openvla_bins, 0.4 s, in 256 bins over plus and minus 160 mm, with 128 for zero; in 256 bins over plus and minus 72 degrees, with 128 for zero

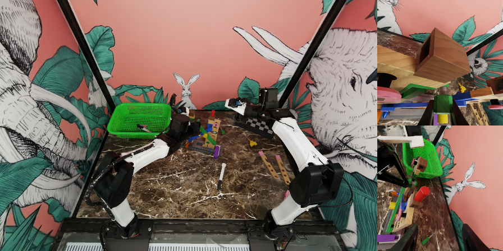R 182 -74 783, -75 -13 65, 26 -96 10, 56. L 45 -2 852, 53 -31 79, 76 -22 -60, 20. Camera 879, 1 -64 -77

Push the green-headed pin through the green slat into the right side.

128 128 128 128 128 128 154 128 127 128 128 128 128 0
